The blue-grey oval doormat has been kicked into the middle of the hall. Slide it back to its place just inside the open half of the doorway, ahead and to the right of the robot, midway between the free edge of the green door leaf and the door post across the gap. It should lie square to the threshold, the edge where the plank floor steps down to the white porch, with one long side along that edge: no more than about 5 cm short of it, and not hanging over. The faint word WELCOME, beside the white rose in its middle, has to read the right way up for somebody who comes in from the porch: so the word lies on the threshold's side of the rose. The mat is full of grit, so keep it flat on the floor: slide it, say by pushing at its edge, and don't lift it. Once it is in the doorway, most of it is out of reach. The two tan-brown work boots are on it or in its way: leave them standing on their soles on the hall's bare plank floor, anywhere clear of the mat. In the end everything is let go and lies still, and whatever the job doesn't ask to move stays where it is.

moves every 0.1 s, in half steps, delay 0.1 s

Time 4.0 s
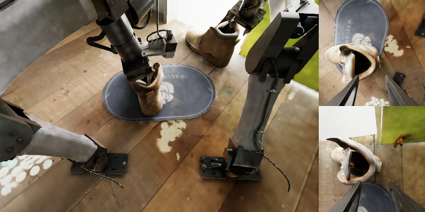C557 R581583396519591537567516428059 L486580328524597509526503403059

L500506496
L500504496
L498504498
hold
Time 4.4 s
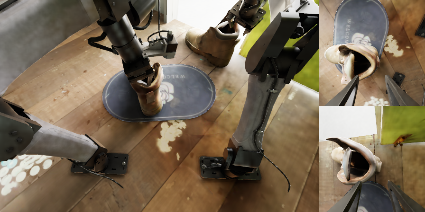C557 R581583396519591537567516428059 L486580328523597509527502404059

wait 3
R507526513 L504528498496500502500
R516550525500502500500 L510558499492500505500
R516544525 L512552503494500506500
R524548536504502498500 L519554511496500504500
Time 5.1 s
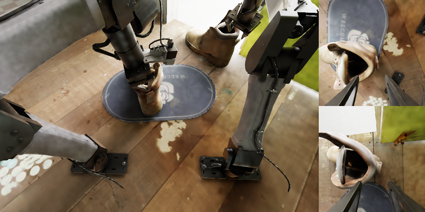C557 R581588397518592535567514427059 L485586326520598504527498404059

R527562542502502500500 L523556516498498502500
R524558536 L519548511
R522564534 L517548513
R520556531 L517544515502498498500
